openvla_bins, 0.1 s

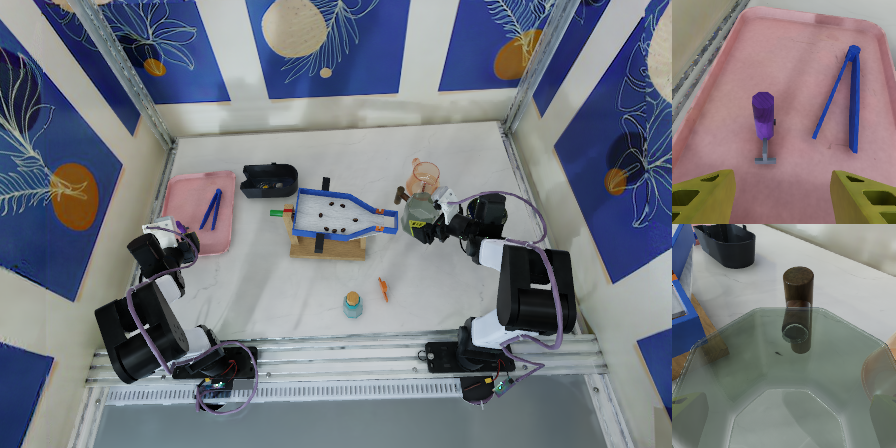R 227 -31 968, -70 -34 63, 64 -68 34, 83. L -424 39 1003, -13 -46 88, 97 -24 2, 47. Camera 935, -5 -52 -86

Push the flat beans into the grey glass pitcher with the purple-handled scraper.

128 129 130 127 128 128 185 128 128 128 128 128 128 130
